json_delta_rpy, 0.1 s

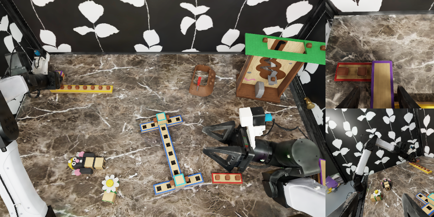R 203 -99 244, 16 98 14, 93 -10 -37, 65. L 566 465 35, 70 0 -72, -1 -100 -1, 56. Camera 1 5 712, 53 1 -85, 0 -100 -1

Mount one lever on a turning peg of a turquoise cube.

{"left": {"position": {"x": 0.0, "y": 0.3, "z": 0.0}, "grip": 0.62}}
